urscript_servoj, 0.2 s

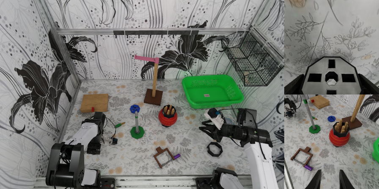R joints -14 50 53 -62 -49 -51, 210 -226 240, 50 65 -57, 79 -62 -1, 32. L joints -4 80 41 -53 -12 86, 199 335 43, 0 24 -97, -100 0 0, 88. Camera -143 68 919, 63 0 -78, -1 -100 0
servoj([-0.2367, 0.8772, 0.9304, -1.0877, -0.8475, -0.8855]) # right
rq_move(165) # right
servoj([-0.0768, 1.3939, 0.7202, -0.9294, -0.2140, 1.5021]) # left
rq_move(10) # left

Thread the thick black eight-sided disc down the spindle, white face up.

servoj([-0.0802, 1.4031, 0.7261, -0.9354, -0.2133, 1.4988]) # left
rq_move(57) # left
